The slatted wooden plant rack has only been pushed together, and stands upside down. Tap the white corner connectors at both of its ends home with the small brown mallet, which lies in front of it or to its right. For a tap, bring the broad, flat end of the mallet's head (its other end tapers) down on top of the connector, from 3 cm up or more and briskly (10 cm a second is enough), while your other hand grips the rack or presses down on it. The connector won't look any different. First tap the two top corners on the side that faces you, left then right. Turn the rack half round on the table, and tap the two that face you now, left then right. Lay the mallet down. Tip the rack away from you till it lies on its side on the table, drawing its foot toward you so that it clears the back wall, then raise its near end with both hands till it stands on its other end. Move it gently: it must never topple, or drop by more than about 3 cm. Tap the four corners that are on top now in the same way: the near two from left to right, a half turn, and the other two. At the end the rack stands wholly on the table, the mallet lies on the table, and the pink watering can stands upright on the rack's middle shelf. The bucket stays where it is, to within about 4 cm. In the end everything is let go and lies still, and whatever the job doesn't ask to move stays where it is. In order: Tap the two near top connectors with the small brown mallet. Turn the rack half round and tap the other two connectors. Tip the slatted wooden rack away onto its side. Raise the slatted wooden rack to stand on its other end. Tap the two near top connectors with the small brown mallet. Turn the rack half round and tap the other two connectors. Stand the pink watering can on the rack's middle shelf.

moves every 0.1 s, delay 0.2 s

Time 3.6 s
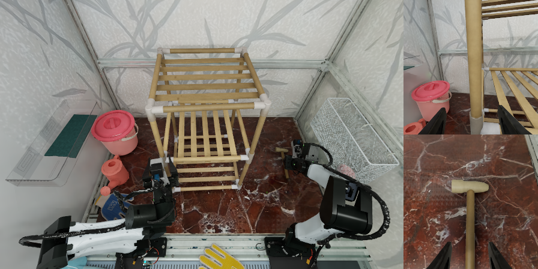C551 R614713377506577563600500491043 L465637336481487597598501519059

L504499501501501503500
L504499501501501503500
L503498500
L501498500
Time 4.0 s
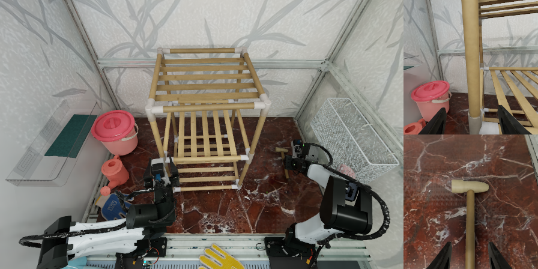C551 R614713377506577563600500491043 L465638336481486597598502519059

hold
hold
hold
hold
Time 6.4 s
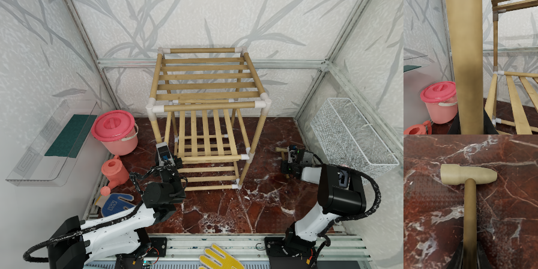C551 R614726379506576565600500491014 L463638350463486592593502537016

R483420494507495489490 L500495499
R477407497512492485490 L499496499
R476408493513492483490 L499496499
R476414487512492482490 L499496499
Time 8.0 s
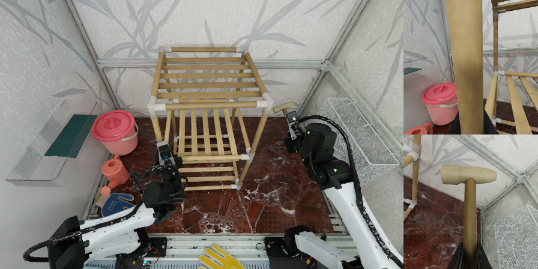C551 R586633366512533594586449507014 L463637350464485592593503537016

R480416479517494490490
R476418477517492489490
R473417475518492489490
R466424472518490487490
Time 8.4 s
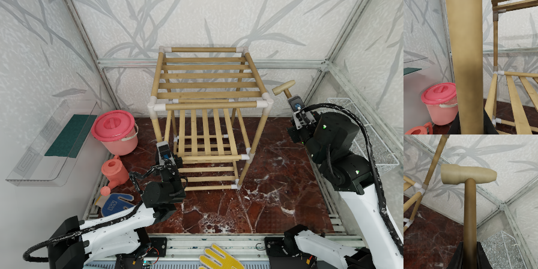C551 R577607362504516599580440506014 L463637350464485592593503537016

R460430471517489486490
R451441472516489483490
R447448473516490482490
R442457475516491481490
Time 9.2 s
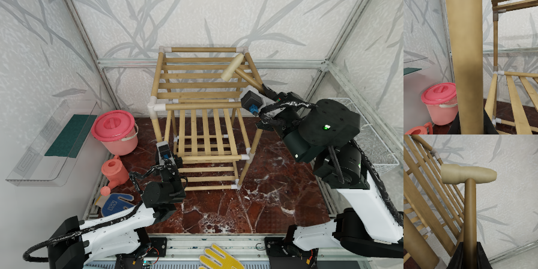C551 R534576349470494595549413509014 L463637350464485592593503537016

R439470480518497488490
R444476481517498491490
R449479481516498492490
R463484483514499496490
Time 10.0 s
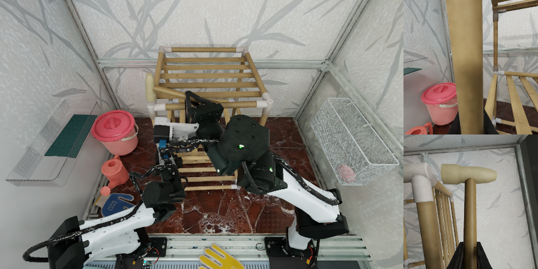C551 R490576340455484588515402489014 L463637350464485592593503537016

R509483495503500507490
R508485494502500506490
R508487494501499506490
R507488495501499506490
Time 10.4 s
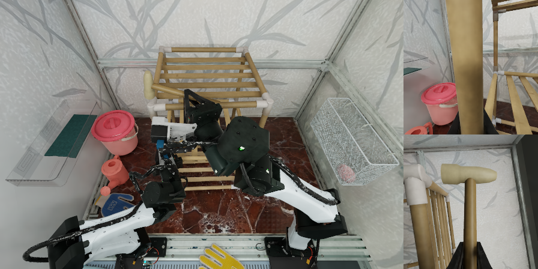C551 R490574340457481588515402486014 L463637350464485592593503537016

R507490496501499505490
R507492498501500504490
R506494498
R506495498
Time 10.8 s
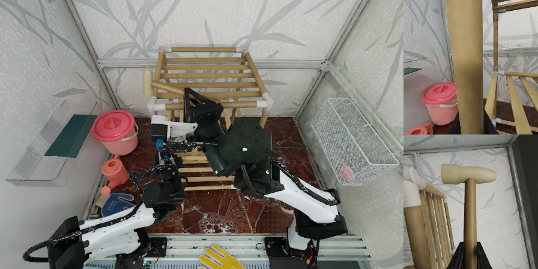C551 R491572339457478588519403485014 L463637350464485592593503537016

R506495498
R505497499
R503499500
hold
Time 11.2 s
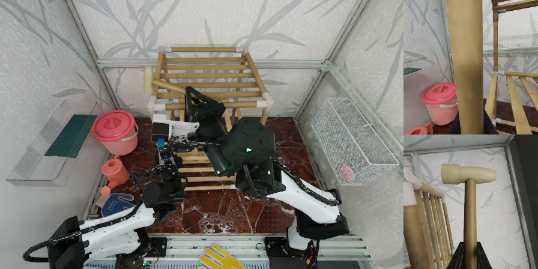C551 R492571339457477587521403485014 L463637350464485592593503537016

R497503501
R497503501
R497503501
R497503501
R497503501
R497503501
R497503501
R497503501
R495503501
R493503500
R486535502496499481490
R480566503492499462490
R482568502491499461490
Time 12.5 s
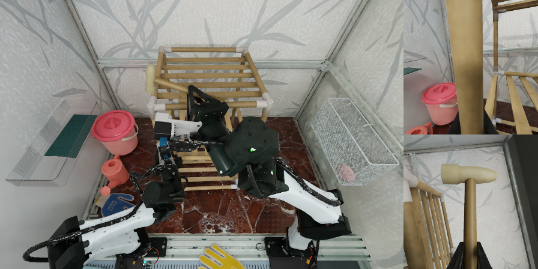C551 R493571339458477588520403485014 L463637350464485592593503537016

R489554501493499468490
R500500499500499501490
R506460498506500526490
R518460499505501524490
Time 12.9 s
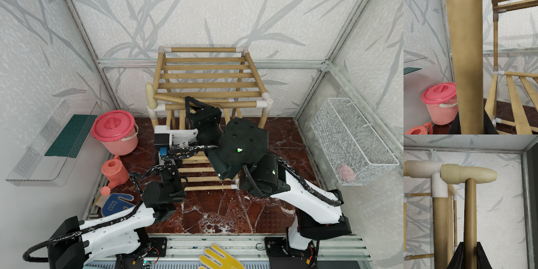C551 R491579339454489588504401490014 L463637350464486592593503537016

R533462499504502520490
R553473501500504510490
R570479501498505504490
R582480502497506502490
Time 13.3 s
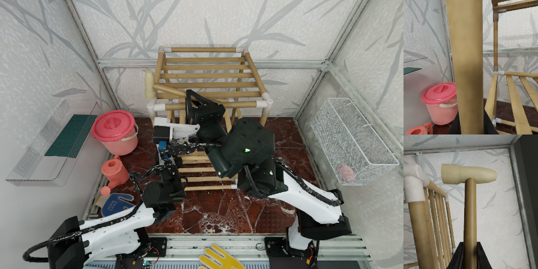C551 R494573338457480588517402486014 L463637350464486592593503537016

R584487504496507500490
R577496504496507498490
R567506504495506495490
R561512504495506493490
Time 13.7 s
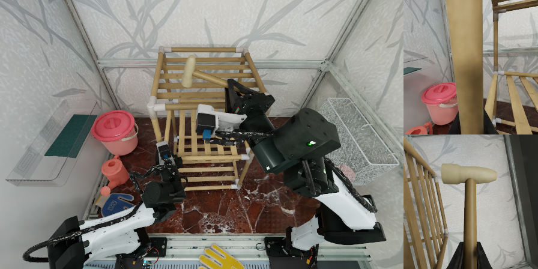C551 R518565338463479590520403486014 L463637350464486592593503537016

R559512504495506493490
R560511501496506494490
R561509499496506496490
R554509496497505497490
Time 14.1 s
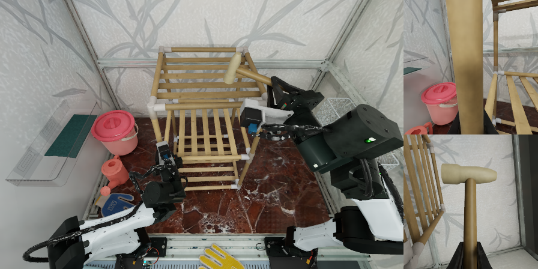C551 R541565339471483594515402487014 L463637350464486592593503537016

R546509496497504498490
R534509496497503498490
R526510497497502498490
R512508498497500499490
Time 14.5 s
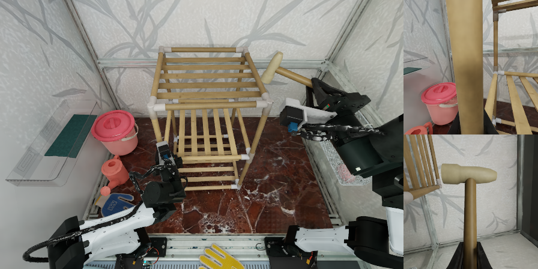C551 R562565338481484597512402486014 L463637350464486592593503537016

R504506499
R496505501498497499490
R495504502
R496503501
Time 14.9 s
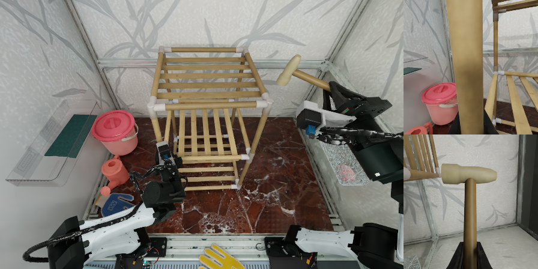C551 R569566336484485598511402487014 L463637350464486592593503537016

R496502501
R497502501
R498501501
hold
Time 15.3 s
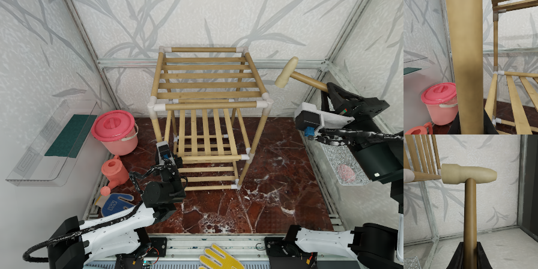C551 R568567336482486597511401488014 L463637350464485592593503537016

hold
hold
hold
hold
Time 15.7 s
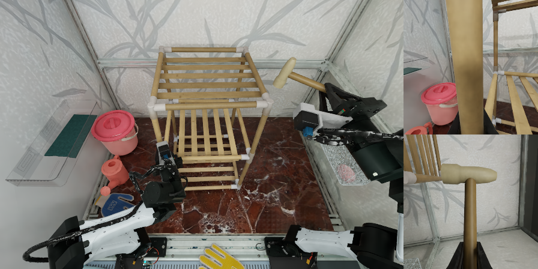C551 R568567336481486597511401488014 L463637350464485592593503537016

R500499501
R498499503
R498536503488501484490
R497573502476500468490
R500573500476500468490
R502559498481500474490
R501496499502500501490
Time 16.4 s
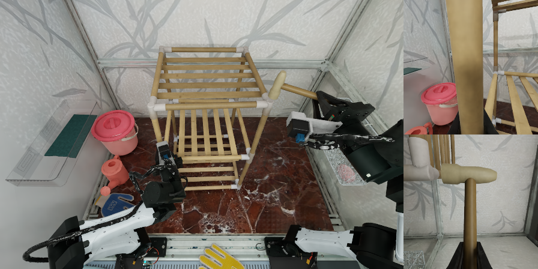C551 R567578337481502598496400501014 L463637350464485592593503537016

R499450500517500521490
R498447501517500519490 L495502501500501498490
R500448500515501517490 L491502501500503499490
R502466499509501509490 L484502503500507499490
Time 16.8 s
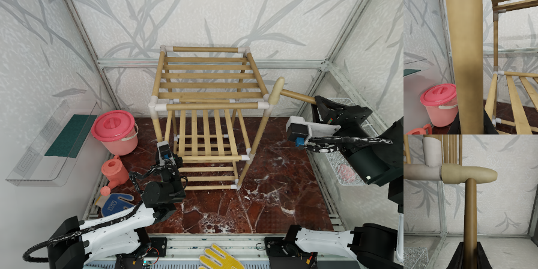C551 R567574337481497598502400497014 L463636350465485592593504536016

R502481498505501504490 L478501504500510499490
R503491498503501501490 L473503508500514499490
R503494498 L473505511499518498490
R504494499 L476507514499520497490
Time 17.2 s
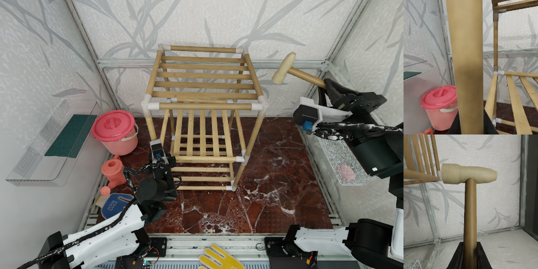C551 R567565338482487597513401489014 L456635351470484594595505531016

R503494498 L482507515498522497490
R502494498 L489505516499523497490
R503495498 L494502517499524498490
R503497499 L498499520500526499490
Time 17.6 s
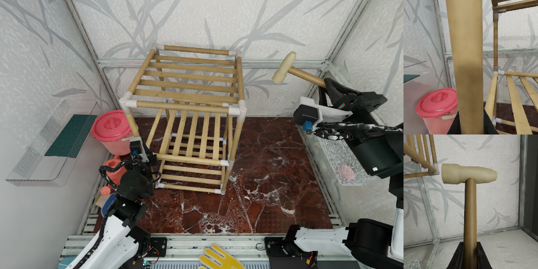C551 R567565337482486597512401488014 L443637355479485597598503522016

L500496522500528500490
L501493529501530500490
L502492536502532499490
L505491543503534499490
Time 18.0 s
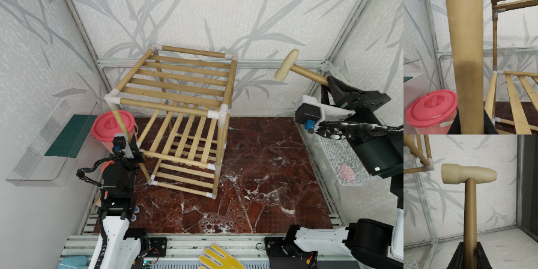C551 R567563337482485597513402487014 L434638362493487599600501507016

L507490545504535500490
L512492549503534499490
R499502501 L515494549503532499490
R499502501 L520494549503530499490
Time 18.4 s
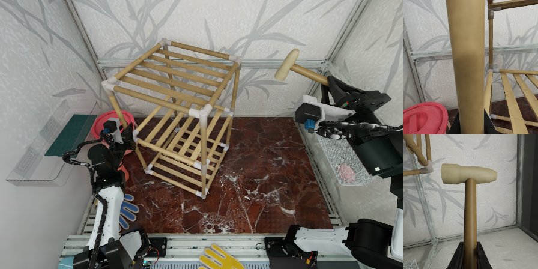C551 R567563337483485597513402487014 L429639379520489597598501480016

L523494548503528498490
L527494545502526498490
L531494543501524498490
L535495540501522498490
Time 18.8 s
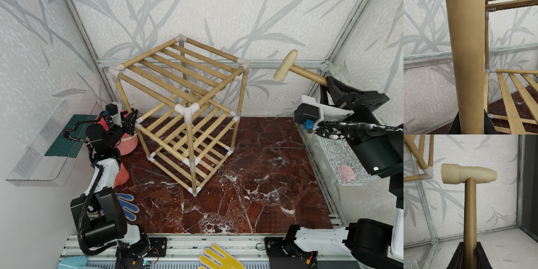C551 R567564337482485597512402487014 L432639397547488587588501453016

L538495537501522498490
L543495532500522498490
L547495529500522498490
L550496524499522498490
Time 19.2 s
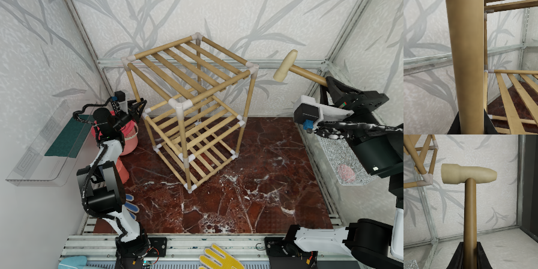C551 R567564337482485597512402487014 L441639413567486573574501433016

L551496521499521498490
L552497517499520498490
L552496515499520498490
L554496511499519498490
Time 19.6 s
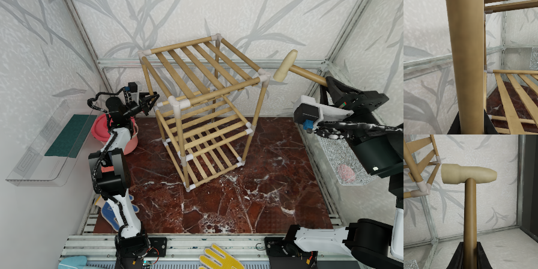C551 R567564337482485597512402487014 L455639422581486556557501418016

L554498509498519498490
L552498504498517498490
L550497502498516498490
L546497500498514498490
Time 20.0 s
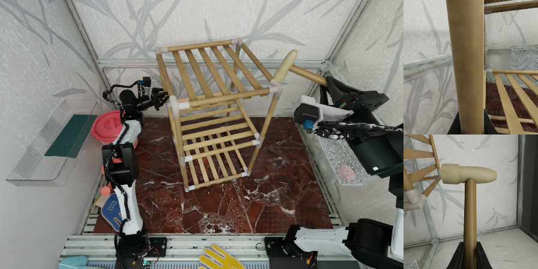C551 R567564338482485597512402487014 L468638425591486540541501409016

L544497499498513498490
L540499498497511498490
L538499498497510498490
L537501498497509498490
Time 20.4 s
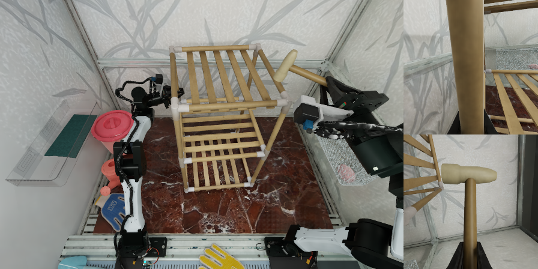C551 R567564338482485597512402487014 L481638424596486524524502403016

L537501498497509498490
L528501500496506497490
L519501501496503497490
L512501502496500497490
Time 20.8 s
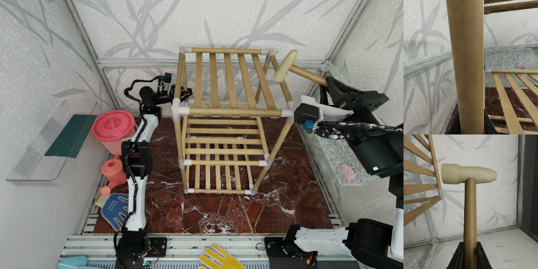C551 R567564338482485597512402487014 L490637423598486512513503401016

L507500504497498497490
L506499506497497497490
L506500506497497497490
L506499506497497497490
